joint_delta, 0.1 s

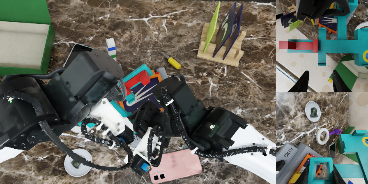R joints 48 77 55 -27 -20 -101, 202 1 171, 16 69 -71, 34 63 70, 34. L joints -54 82 94 -65 -20 100, 250 57 310, 61 -26 -75, -35 76 -54, 42. Camera -3 7 850, 40 -3 -92, 0 -100 4

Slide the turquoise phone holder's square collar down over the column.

R500500500500500500466 L522522455565514525499
